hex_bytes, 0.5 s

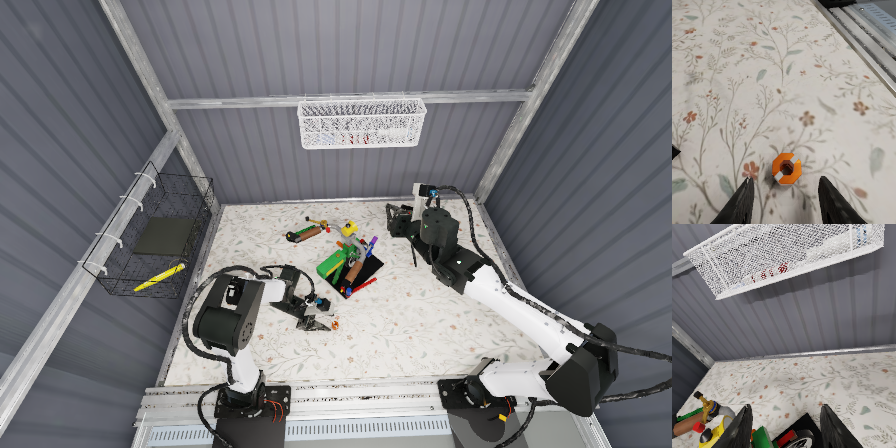R 157 559 515, -32 19 93, 91 34 24, 47. L -33 869 321, 82 53 -20, -22 -2 -97, 46. Camera 898, -1 77 64, 100 1 0

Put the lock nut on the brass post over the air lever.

8008008008008008007E58008268AE7F48007F8806
